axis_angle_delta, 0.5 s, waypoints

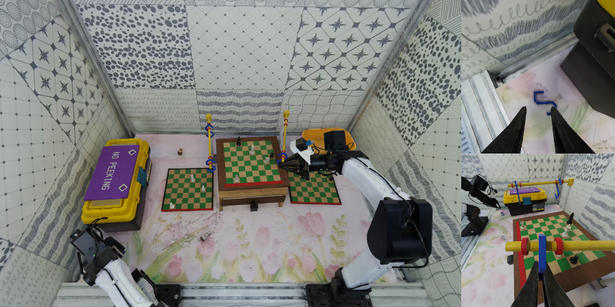R 373 -141 236, 19 92 -34, 98 -20 -1, 5. L 118 469 72, 30 49 -82, 85 -53 0, 36. Camera -99 49 879, 63 -1 -78, 0 -100 1

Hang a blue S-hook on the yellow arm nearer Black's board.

right position: -0.8 -2.3 -0.2; rotation: 0.00 0.67 0.74 0.7; gripper: 0.0
left position: 0.0 0.0 0.0; gripper: 3.6
